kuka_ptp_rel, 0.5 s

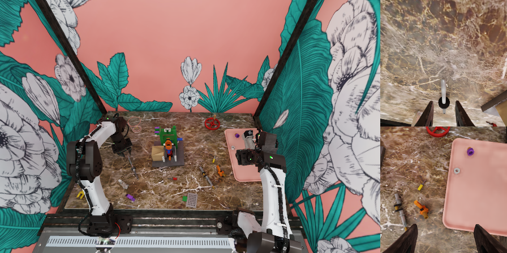R joints -12 61 65 -60 -13 -19, 267 -327 223, 57 10 -81, 17 -99 0, 68. L joints 1 114 88 -72 5 -31, 343 295 65, -13 -9 -99, 53 -85 1, 29. Camera -122 -60 910, 63 -1 -78, 1 -100 2

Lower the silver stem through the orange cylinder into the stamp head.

R: PTP_REL {A1 0.18, A2 0.16, A3 -0.26, A4 0.03, A5 0.04, A6 0.19}
R: GRIP(68.7)
L: PTP_REL {A1 -0.60, A2 -1.03, A3 -4.98, A4 5.07, A5 -0.29, A6 -0.66}
L: GRIP(28.2)
